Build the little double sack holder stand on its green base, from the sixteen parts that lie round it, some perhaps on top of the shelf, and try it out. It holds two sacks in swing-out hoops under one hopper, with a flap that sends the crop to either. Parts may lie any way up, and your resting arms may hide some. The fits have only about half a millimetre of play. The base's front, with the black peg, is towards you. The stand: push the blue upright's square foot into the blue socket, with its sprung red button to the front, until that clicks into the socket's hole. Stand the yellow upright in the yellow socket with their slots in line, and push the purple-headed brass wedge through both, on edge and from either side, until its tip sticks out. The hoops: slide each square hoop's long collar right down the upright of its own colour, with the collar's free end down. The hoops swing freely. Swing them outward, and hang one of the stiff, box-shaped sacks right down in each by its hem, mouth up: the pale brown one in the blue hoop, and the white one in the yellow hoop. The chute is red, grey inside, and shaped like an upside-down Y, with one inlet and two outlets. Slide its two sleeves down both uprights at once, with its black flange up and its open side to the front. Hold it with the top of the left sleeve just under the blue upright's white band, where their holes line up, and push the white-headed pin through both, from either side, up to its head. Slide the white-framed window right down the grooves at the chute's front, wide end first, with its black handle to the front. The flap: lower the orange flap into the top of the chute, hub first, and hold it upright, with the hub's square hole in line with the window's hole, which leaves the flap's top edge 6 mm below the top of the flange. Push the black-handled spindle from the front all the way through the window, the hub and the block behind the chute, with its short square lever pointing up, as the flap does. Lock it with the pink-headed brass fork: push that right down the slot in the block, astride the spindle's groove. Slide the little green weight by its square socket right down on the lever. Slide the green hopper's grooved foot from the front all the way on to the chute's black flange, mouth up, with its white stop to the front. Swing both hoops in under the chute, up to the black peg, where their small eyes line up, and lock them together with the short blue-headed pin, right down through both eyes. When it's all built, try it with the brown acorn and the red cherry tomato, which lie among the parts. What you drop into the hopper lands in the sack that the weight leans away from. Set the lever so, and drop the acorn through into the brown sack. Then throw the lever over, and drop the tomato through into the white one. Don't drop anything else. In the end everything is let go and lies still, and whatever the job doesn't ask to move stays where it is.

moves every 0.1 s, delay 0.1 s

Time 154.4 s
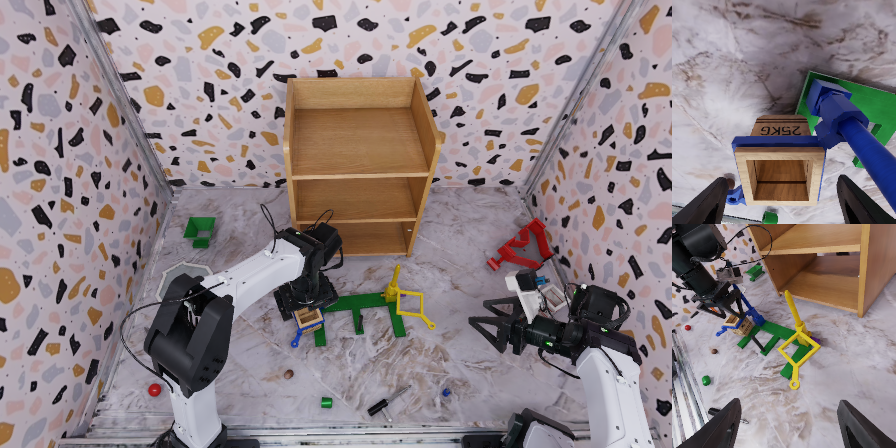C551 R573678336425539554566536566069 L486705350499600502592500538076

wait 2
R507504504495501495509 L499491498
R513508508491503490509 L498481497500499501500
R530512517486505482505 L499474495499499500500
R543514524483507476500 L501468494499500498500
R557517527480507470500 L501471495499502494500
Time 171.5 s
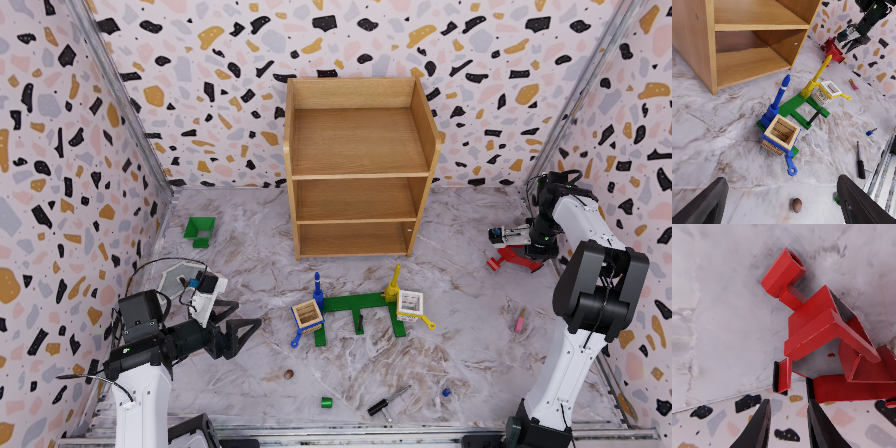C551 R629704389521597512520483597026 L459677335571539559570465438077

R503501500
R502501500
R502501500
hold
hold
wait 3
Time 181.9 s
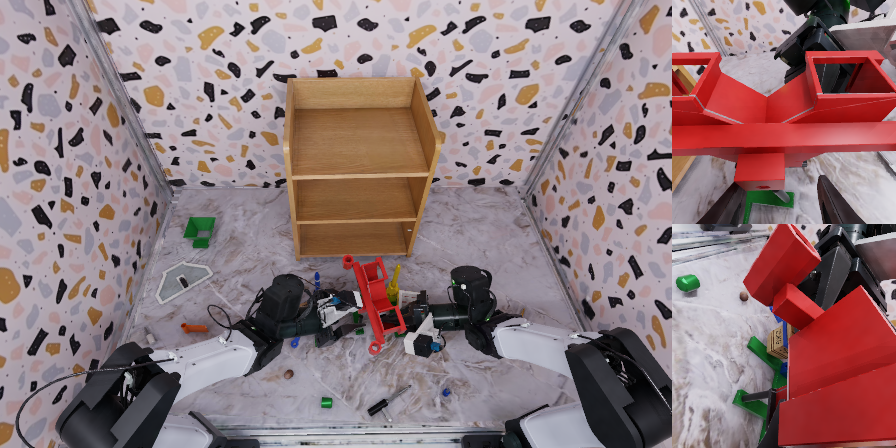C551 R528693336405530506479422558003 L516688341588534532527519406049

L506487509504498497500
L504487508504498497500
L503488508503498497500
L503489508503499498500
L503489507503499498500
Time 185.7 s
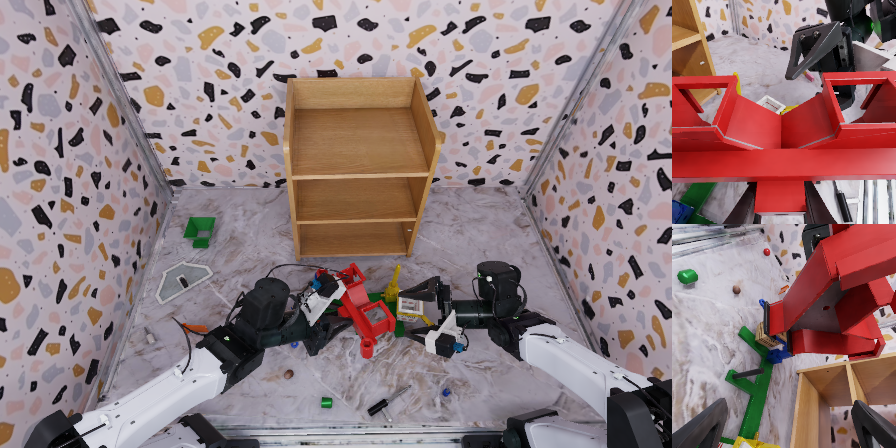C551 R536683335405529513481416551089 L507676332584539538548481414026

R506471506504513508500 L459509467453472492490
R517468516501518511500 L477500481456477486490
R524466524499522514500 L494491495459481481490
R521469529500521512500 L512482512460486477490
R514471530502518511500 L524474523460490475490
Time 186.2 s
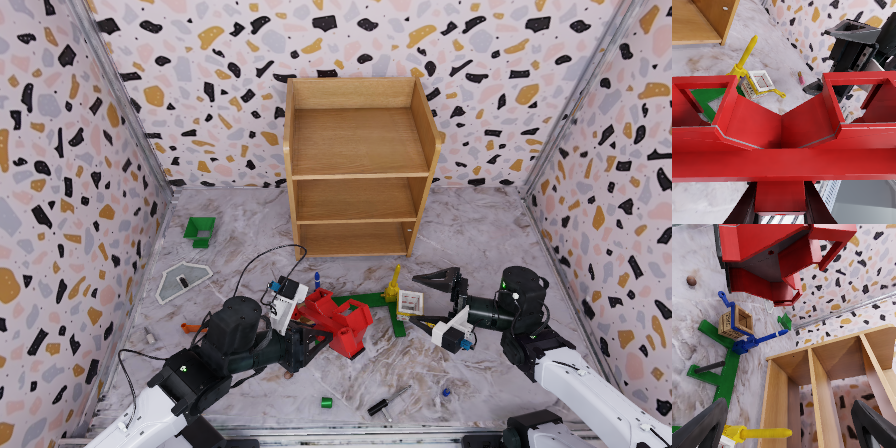C551 R540670339407517533500411547089 L498671322582542539557437448026

R504487522500510506500 L533469533461493472490
R499500515497506503500 L538465537463496470490
R497504509497503501500 L537470541463498470490
R498502505 L534471542463500471490
R498499503 L530479543463502473490
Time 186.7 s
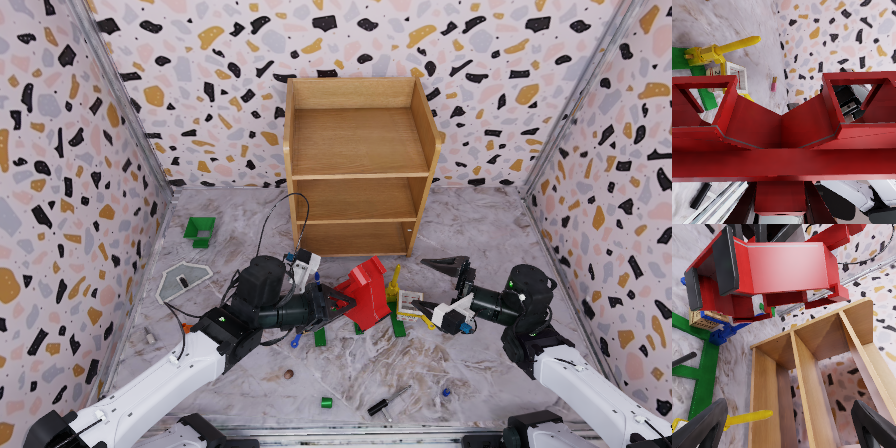C551 R542668346410513542510413548089 L511668336590535526538407494026

R498499502 L526485542463504475490
R498499502 L521495539467503480490
R498499502 L516500537470502484490
L512505529478500491490
L508510523483499496490
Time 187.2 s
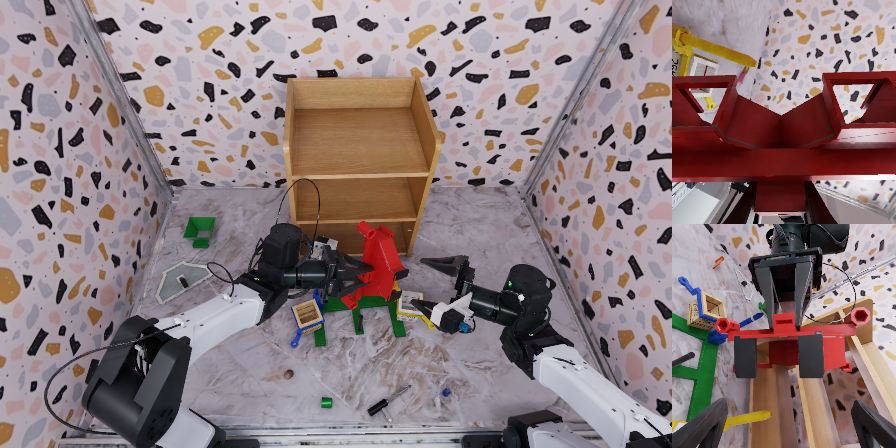C551 R542668346410513542511413548089 L520669353597521513515408536026

L504507513490499499490
L501504507494499499490
L499502504496499500490
L499501504
L498502504
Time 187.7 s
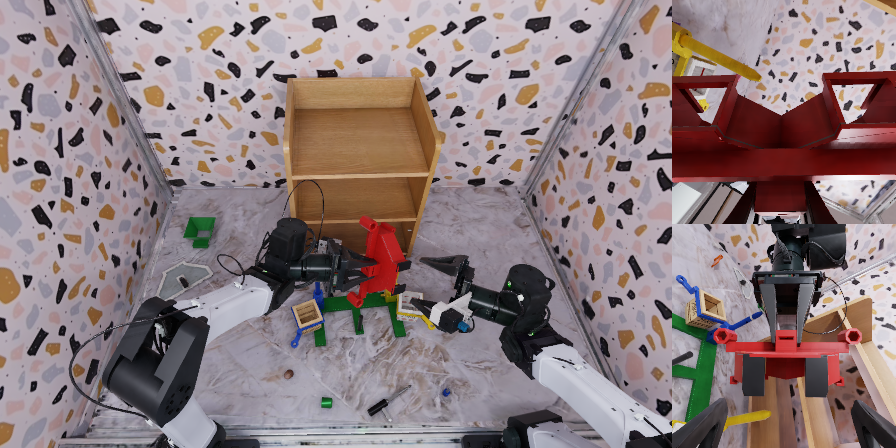C551 R542667346411512543511413548089 L522671357597520511513412545026

L498502504
L498503503
L499504502
L500503500
L500503500
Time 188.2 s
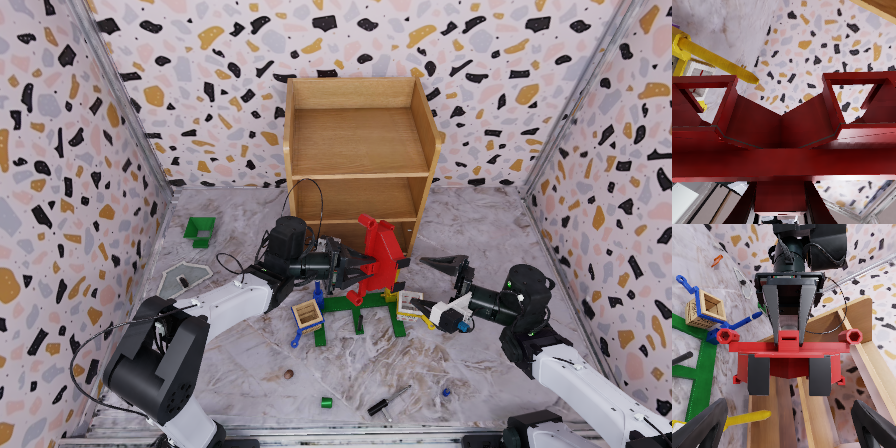C551 R542667346411512543511413548089 L522671358597520512513412546026

L500502500
hold
hold
hold
hold
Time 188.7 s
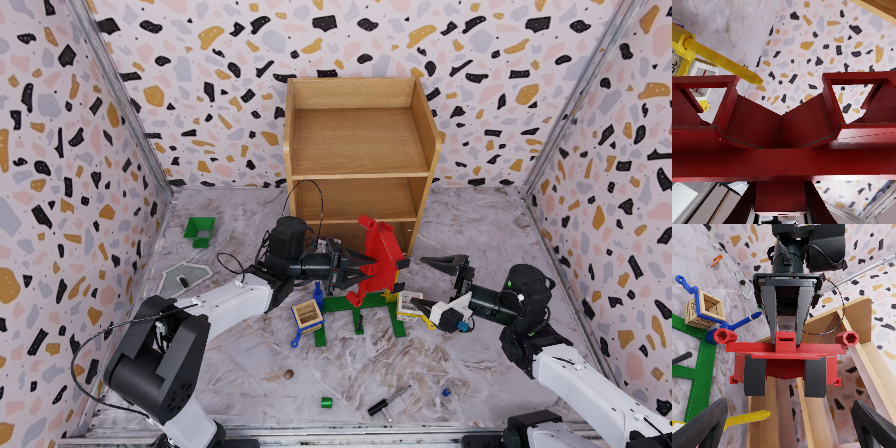C551 R542667346411512543511413548089 L522671358597521512513413547026

hold
R499499502501501501500
R497498505502502502500
R491499507502502502500
R486501509
R483502511
R482500513501503501500
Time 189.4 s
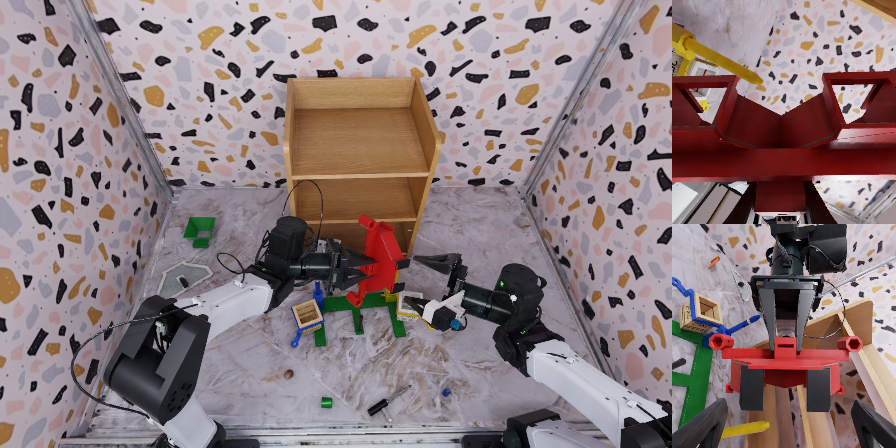C551 R538668348410511542512413548089 L522671358597521512513413547026

R484499511501502500500
R486500507500500500500
R493500504
R498500503
R500499502
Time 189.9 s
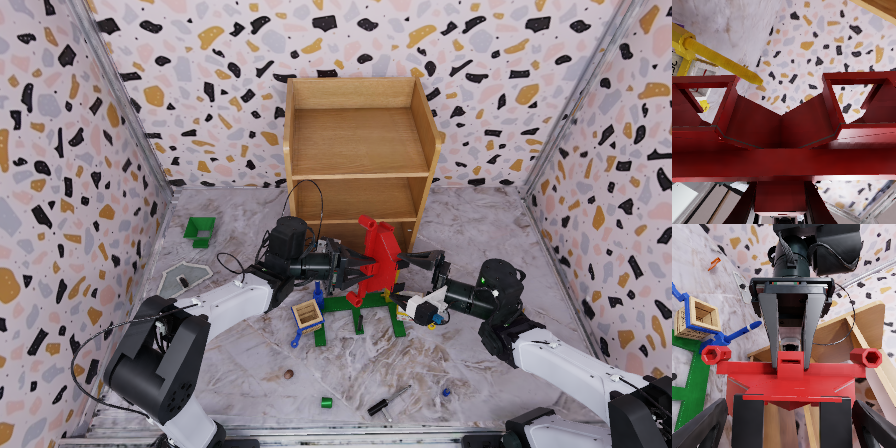C551 R532669350410513541510414549089 L522671358597521512513413547026

R501499501
hold
hold
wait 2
R500500501500500500474
R500501500500500500474
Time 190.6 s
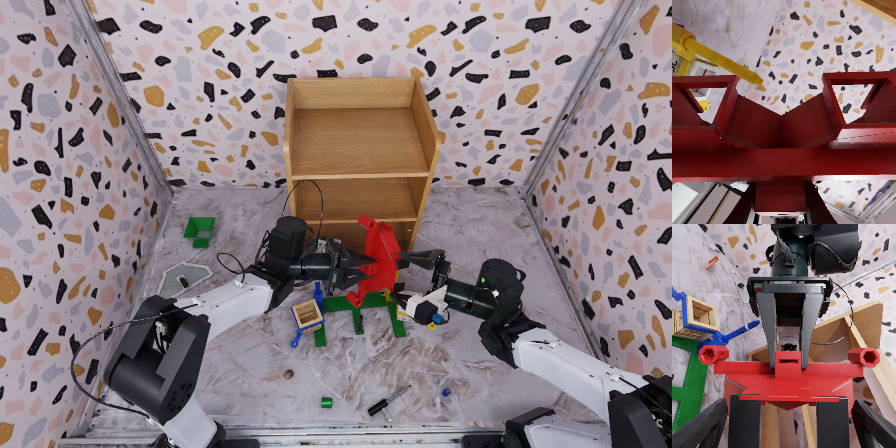C551 R532669350410512542511413548084 L522671358597521512513413547026

R500501500500500500485
R500500500500500500488
R500500500500500500488
R500501500500500500488
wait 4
L500500499500500500523
L500500499500500500523
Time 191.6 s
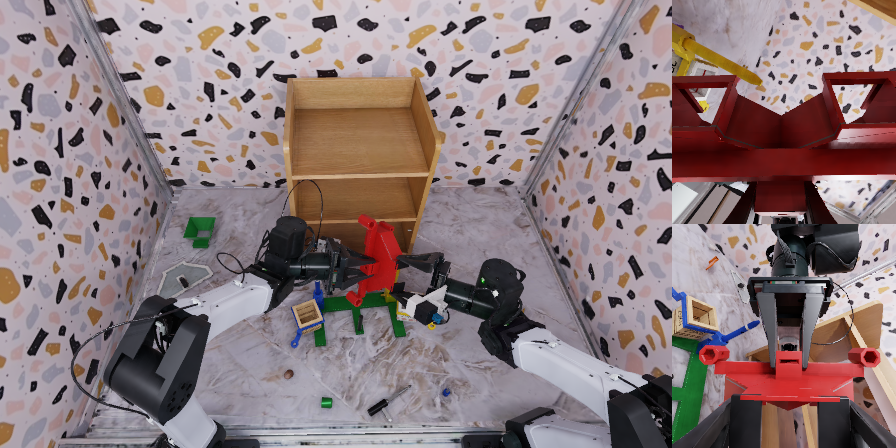C551 R532669350410512542511413548076 L522671358597521512513413547029

L500501499500500500517
R501498499 L500502499
R500497499 L500502499
R500497499 L500503499
R501497499 L494504493499502501500
R501497499 L488505488498504502500
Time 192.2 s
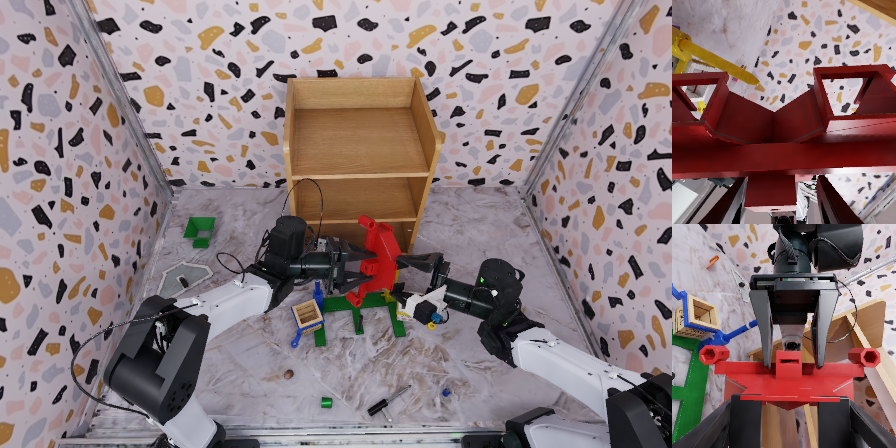C551 R532670351410513542511414549076 L522671358597520512513412546048

R500497499504499500490 L473507490499500504500
R500497499506499500490 L460508493499496506500
R502496499496503501490 L446512499503489511500
R505495500486506502490 L439517503506484515500
R509485501474512506490 L429527502508480522488
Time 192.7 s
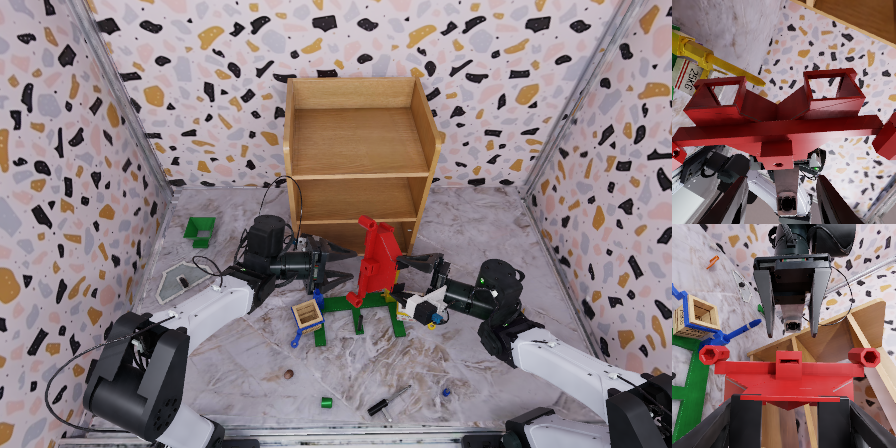C551 R532670350410513543512415551076 L509669358595524519514411542048

R511475503465517509490 L422534502509477527488
R515469499461518511490 L416541495507477532493
R520472493459516512490 L414545488505477536500
R529499488459513507490 L415549477502480538500
R535522485460510503490 L417551469499482540500
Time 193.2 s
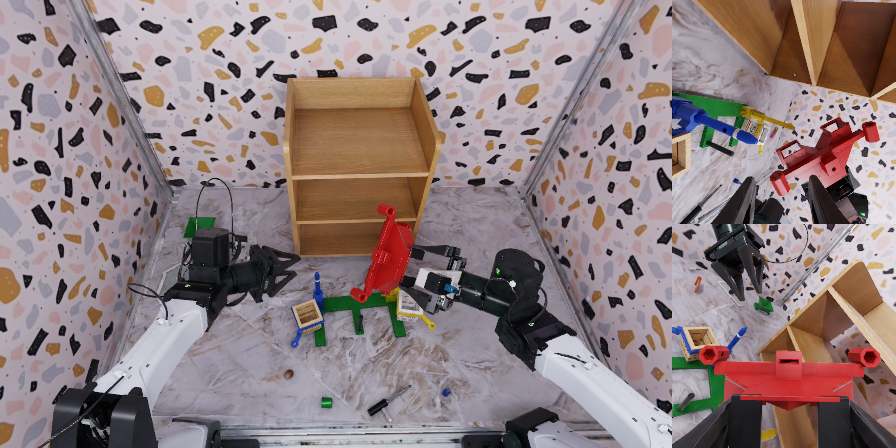C551 R537658349417520552531439573076 L478674360574543551529410534036

R543543484458509502490 L419552468499484541500
R544549479457507504490 L421551470499485541500
R542544472457506510490 L420552478498486543500
R539539465457506516490 L418551486497487544500
R531530460459507523490 L416549486494488544500
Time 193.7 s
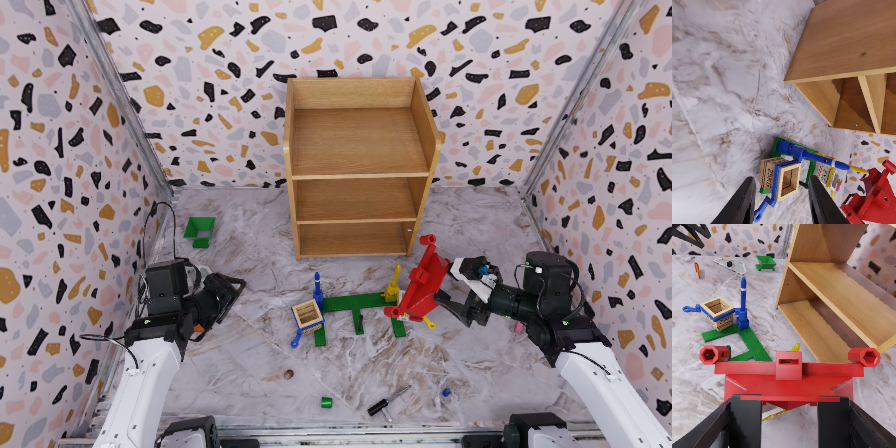C551 R558671347427543554551480584076 L447687352534565568558428538036

R524523458462508528490 L415547482492489545500
R517514464470509529490 L416544474488490545500
R514505471477510527490 L418541467485491546500
R507498481486507521490 L423537462483492543500
R503495487492504515490 L428533460482492539500
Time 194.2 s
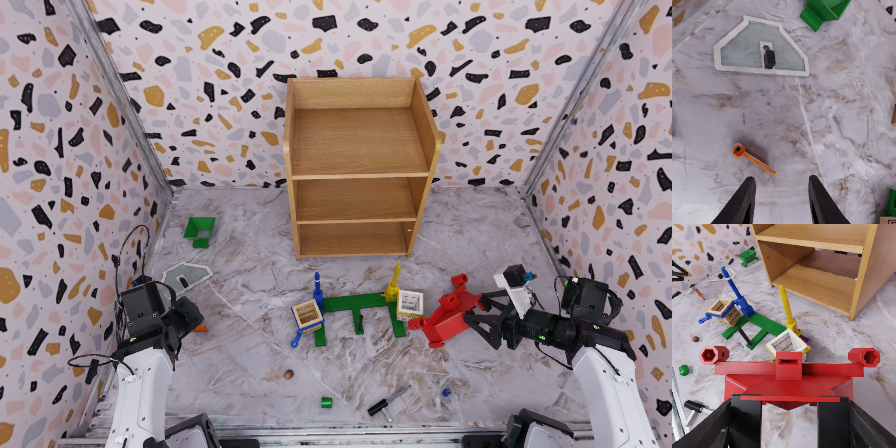C551 R573679339430546554569524568076 L417702345488577563578468554036

R496495490496500511490 L439524473488492530500
R492495491497498510490 L449517486494492523500
R491494492498497509490 L468519492493495512500
R491494492498496509490 L483524491491496504500
R491495492498496509490 L492519491492497501500
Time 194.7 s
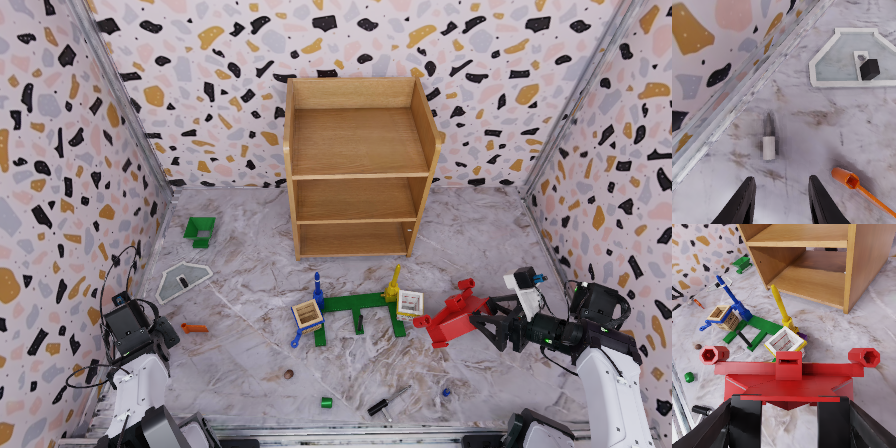C551 R575679338430545556571530564076 L399711338462577552578497562036

R491495493499496509490 L495513491494497501500
R492495495500497507490 L496506492497497502500
R494496496500497505490 L496505492497497501500
R496498497500498503490 L497506491497497501500
R498499498 L497506491497497501500
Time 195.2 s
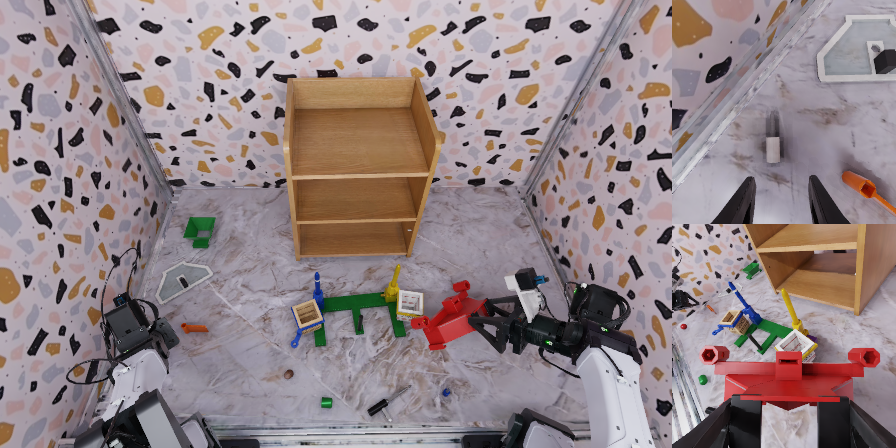C551 R573678337426541554567535565076 L398713338462578549578499563036

L498506492497498501500
L500505494
L500503496
L500502498
hold
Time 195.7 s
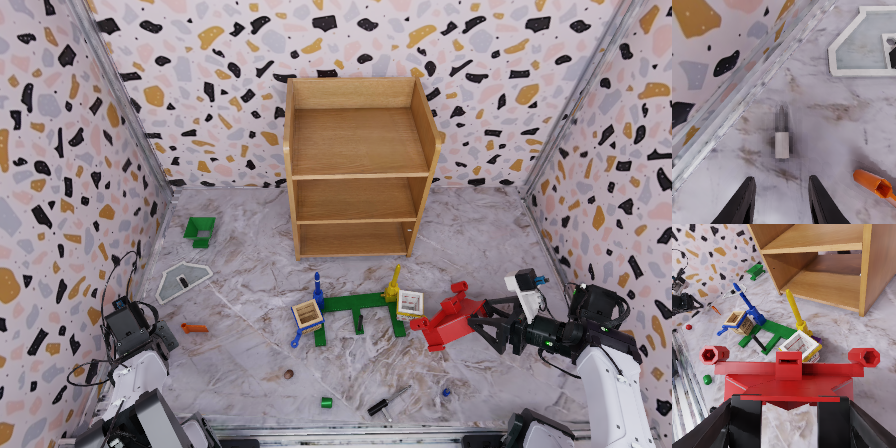C551 R573678336425540553566536566076 L397715336460579546577501564036

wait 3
L498500506503501501500
L494500511505501502500
L491506515505501502500
L489510517504501502500
L489512518504501502500
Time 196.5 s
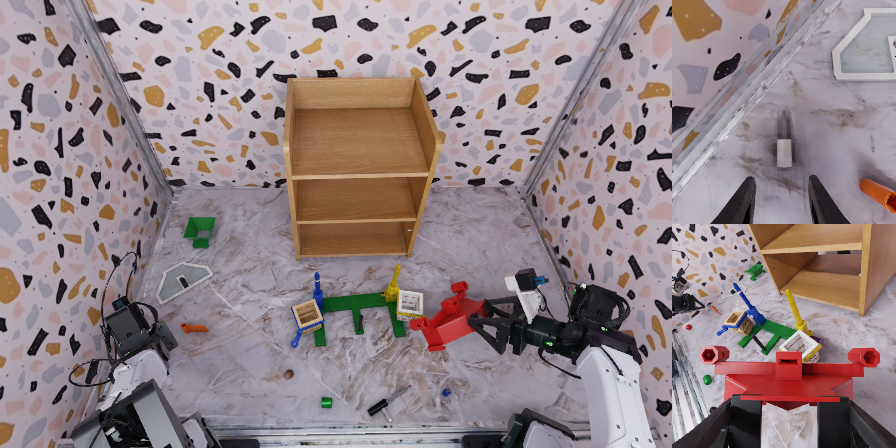C551 R573678336425540553566536566076 L395717337459578547576502564036

L489511518504501502500
L492511513502501500500
L496512508500501498500
L498506505
L499500506
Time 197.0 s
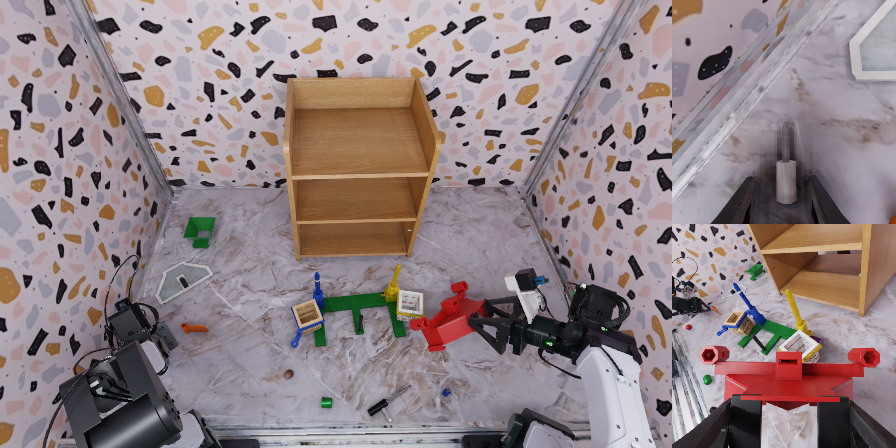C551 R573678336425540553566536566076 L393724339459579545576502565036

L501499505
L501500505
L501500504
L501500504
L501500504
L501500503
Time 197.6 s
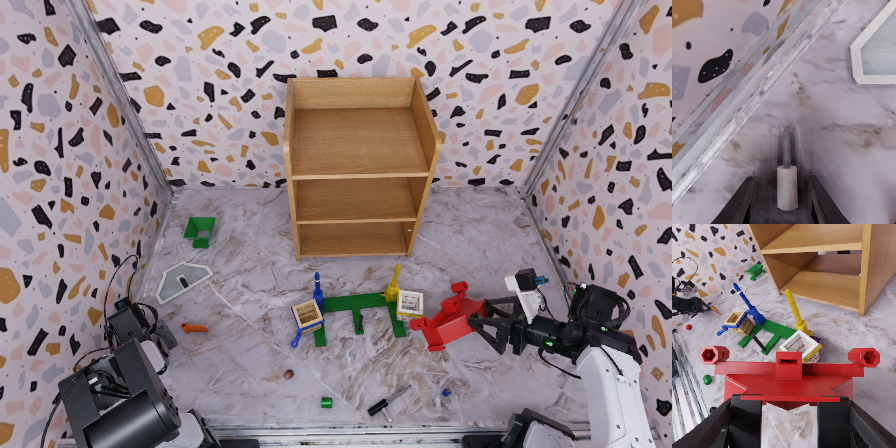C551 R573678336425540553566536566076 L392724340459579546576502565036

L501499502500501499470
L501499501500501499470
L501500500499500499486
L501500500499500500495
L500500500500500500495
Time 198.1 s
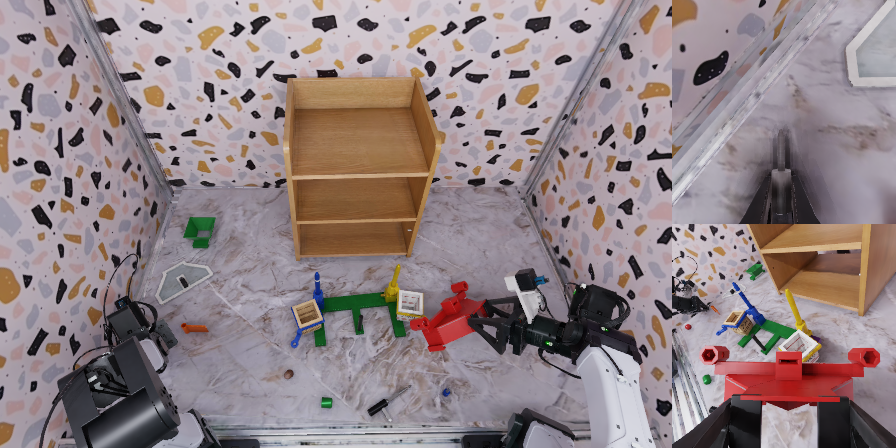C551 R573678336425540553566536566076 L392724341460579546577501564012

L500500500500500500495
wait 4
R500500503493502498490 L501494502
R500501506485504497490 L502488504499501500490
R495499507474505493490 L503482502
R488498504464505491490 L504477501500501500490
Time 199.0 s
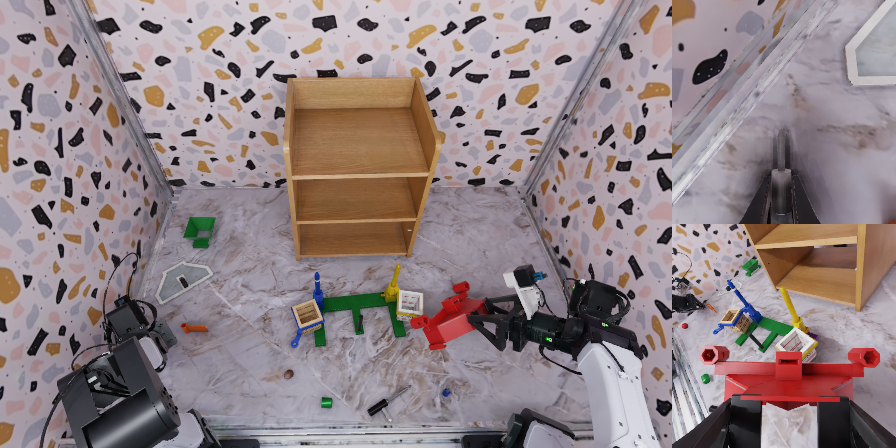C551 R573678338427545551568538563076 L393723341461580546577501563012

R482494501457509485490 L509477500499505499490
R481492498452513479490 L514479501497510498490
R480486496456519470490 L524481507496520498490
R481482496462523464490 L533481511496529498490
R477478504476526462490 L543480514497536498490
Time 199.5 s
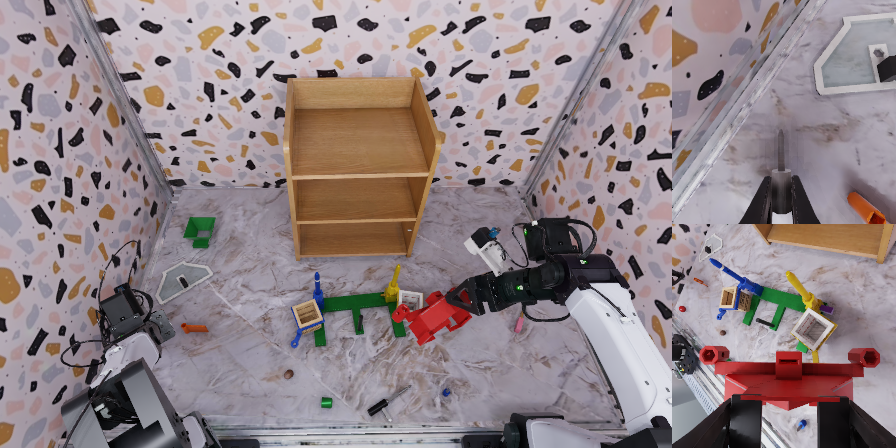C551 R561669342442578524578544544076 L396714343467581549584502555012

R474475514489528461490 L549479515497541498490
R467477528502530466490 L554477514499544499490
R461477539512530471490 L557475511500546499490
R456481540519529479490 L560472506502547498490
R452481539524527484490 L561469503503548498490
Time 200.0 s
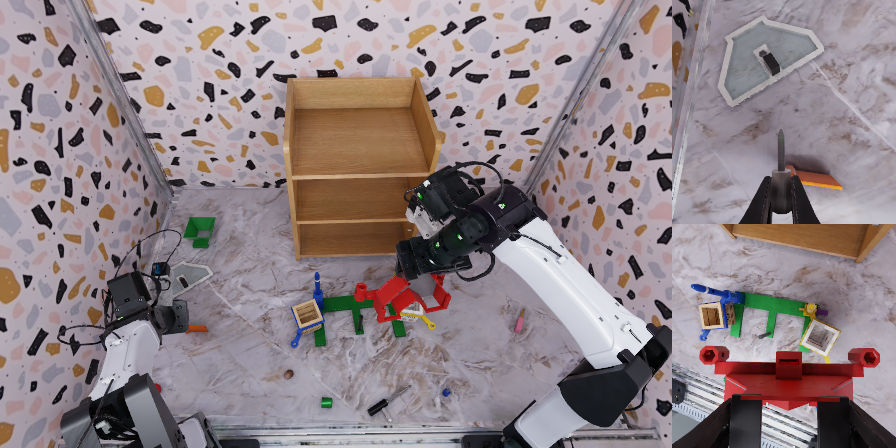C551 R537658350478594527595514526076 L413705350494583556600502508012

R451491529522520491490 L561473501503548498490
R451497523520514497490 L560478499502548498490
R470503515515510499490 L558483499500548498490
R484501513513508501490 L555487501499547499490
R497503509509506499490 L554491502498548499490
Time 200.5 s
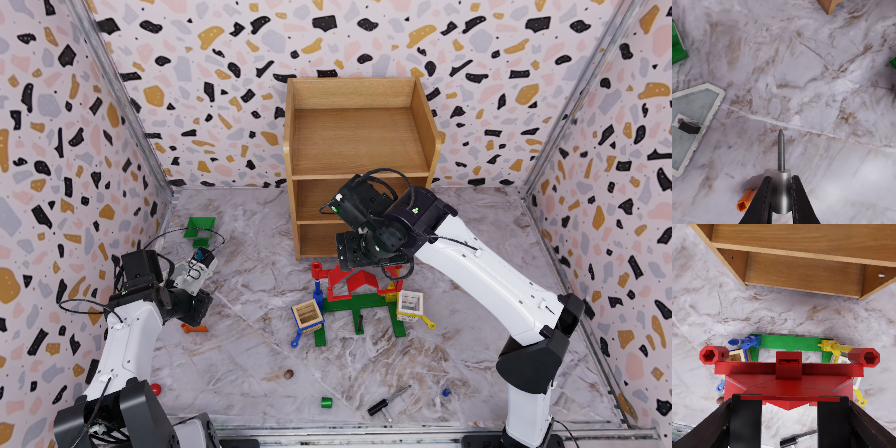C551 R515658356489589544599504516076 L433696354526581552588502452012

R505509505505505496490 L553493502499548498490
R508504504505504496490 L553495501499548497490
R507498504505504498490 L554496498499548496490
R507496504505504499490 L553496497500544495490
R507495503505504499490 L551496497500539494490
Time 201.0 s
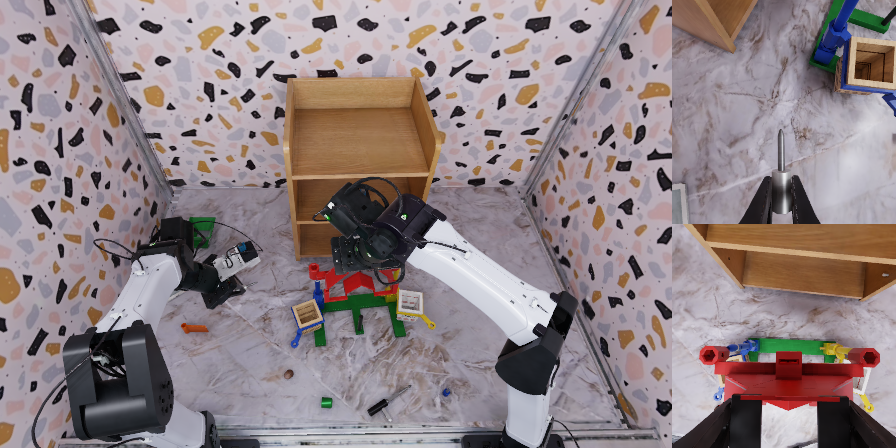C551 R514661357491589545599503515076 L452694359549583527546502411012

R507495503505504499490 L547497500501528494490
R506495503505503499490 L544498504501519495490
R506495502504503499490 L534501500499511495490
R504495502504502499490 L526502498498507495490
R503494501503501499490 L515502497498504495490
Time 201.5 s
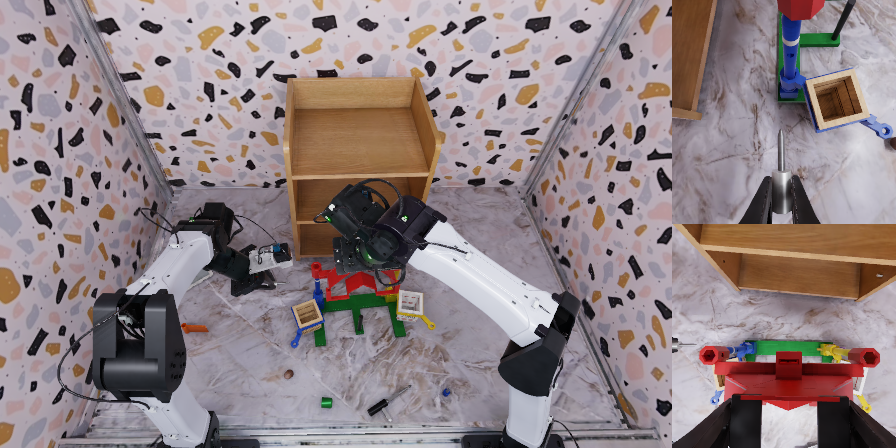C551 R515662358493588547599502512076 L468694361557581511515503401012

R502495501 L509499498498502496490
R500496500 L507498498499501496490
R500497500 L506497498499501496490
R499498500 L506498498499501496490
R499498500 L506498497499501496490
